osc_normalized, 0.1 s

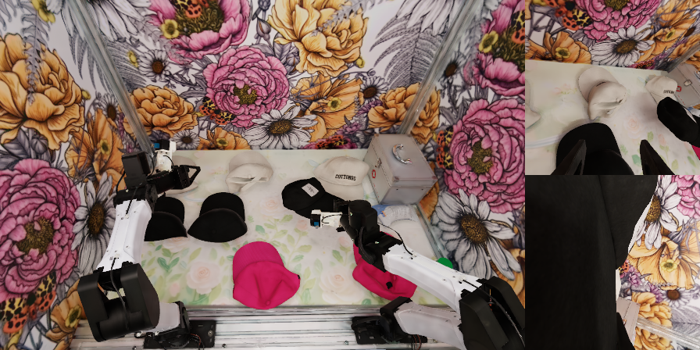R 347 -192 154, 91 11 -40, 39 8 92, 5. L 406 282 267, 75 -53 -40, -35 -83 44, 50. Camera -133 58 866, 65 0 -76, -2 -100 -1

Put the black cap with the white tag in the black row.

[-0.041, 0.037, 0.056, 0.020, -0.023, 0.098, 1.00, -0.045, -0.022, 0.026, -0.080, 0.037, -0.021, -0.08]
